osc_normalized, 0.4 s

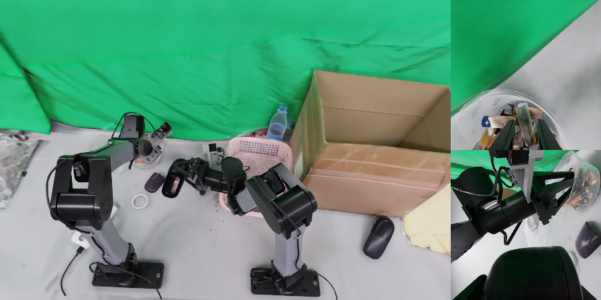R 292 102 138, 25 97 -5, 12 -8 -99, 77. L 425 228 53, 55 -11 -82, -61 -73 -31, 25. Camera -109 -40 877, 55 0 -84, 4 -100 2

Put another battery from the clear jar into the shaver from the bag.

[0.000, 0.000, 0.000, 0.000, 0.000, 0.000, 0.22, 0.035, 0.001, -0.049, -0.007, 0.001, 0.006, 0.45]
